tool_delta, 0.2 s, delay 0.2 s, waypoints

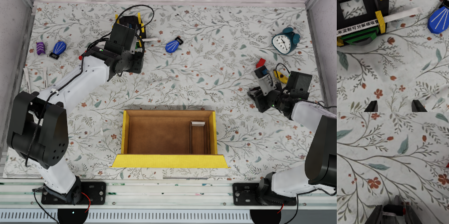R 316 852 359, -37 74 56, 83 0 55, 29. L -110 777 443, 18 85 50, 97 -7 -24, 36. Camera 867, 1 95 31, 100 -1 0

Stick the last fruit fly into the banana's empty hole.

R511503488500500499499 L500499500500500500500
